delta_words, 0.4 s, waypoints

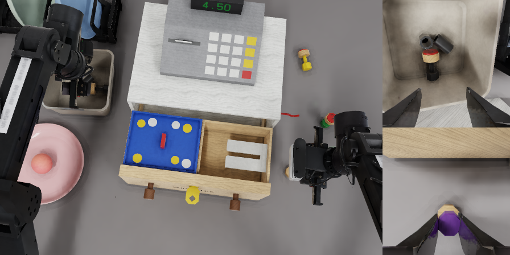R 263 854 144, -33 94 3, 12 1 99, 21. L -227 784 352, 2 97 25, 4 -25 97, 45. Camera 907, 2 96 28, 100 -2 0

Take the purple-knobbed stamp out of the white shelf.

R left 2 away 1 tipaway 1 tipleft 1 open 12 L right 0 open 1
